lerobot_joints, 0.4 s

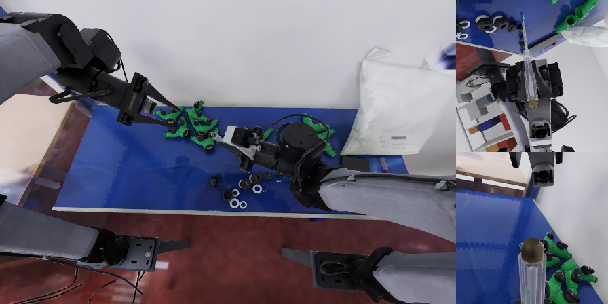R joints 41 96 34 53 -28 -23, 274 40 150, 34 93 -14, 91 -29 30, 12. L joints -4 98 87 -84 60 -55, 288 150 226, -10 -86 -50, 84 -34 42, 35. Camera 58 -4 548, 42 6 -90, 7 -100 -4
{"right_j1.pos": 41.0, "right_j2.pos": 96.3, "right_j3.pos": 34.3, "right_j4.pos": 53.3, "right_j5.pos": -28.2, "right_j6.pos": -22.7, "right_grip.pos": 13, "left_j1.pos": -3.5, "left_j2.pos": 97.9, "left_j3.pos": 87.3, "left_j4.pos": -84.0, "left_j5.pos": 60.2, "left_j6.pos": -54.6, "left_grip.pos": 39}

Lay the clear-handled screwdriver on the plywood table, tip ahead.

{"right_j1.pos": 42.5, "right_j2.pos": 99.6, "right_j3.pos": 37.4, "right_j4.pos": 63.1, "right_j5.pos": -29.8, "right_j6.pos": -21.2, "right_grip.pos": 7, "left_j1.pos": -4.6, "left_j2.pos": 99.0, "left_j3.pos": 85.4, "left_j4.pos": -83.3, "left_j5.pos": 65.0, "left_j6.pos": -58.6, "left_grip.pos": 38}
